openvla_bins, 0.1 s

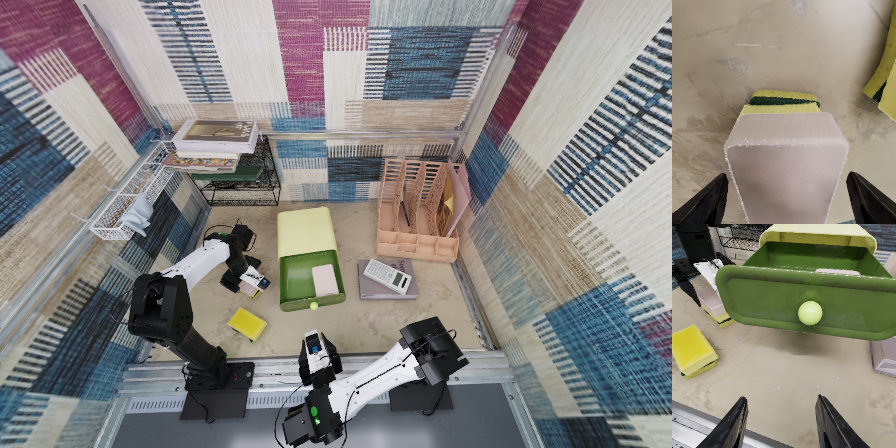R -61 322 662, -30 -46 83, 94 -26 20, 46. L -333 207 887, -8 62 78, -46 67 -58, 88. Camera 893, 0 -64 -77

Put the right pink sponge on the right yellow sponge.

128 128 128 128 128 128 131 130 121 119 129 132 131 248
